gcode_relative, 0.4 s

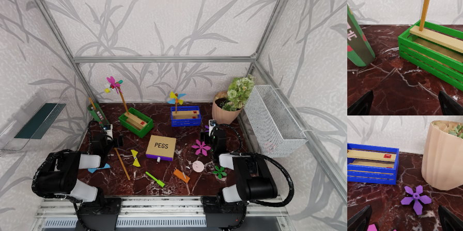R 383 -284 124, 93 2 -37, 6 -99 10, 92. L 374 307 88, 90 -2 -44, -1 -100 1, 89. Camera -134 -61 878, 65 0 -76, -1 -100 0

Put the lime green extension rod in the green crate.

T2 G91 G1 X-24.5 Y-43.4 Z-2.3 A9.0 B6.7 C-11.8 S78.8
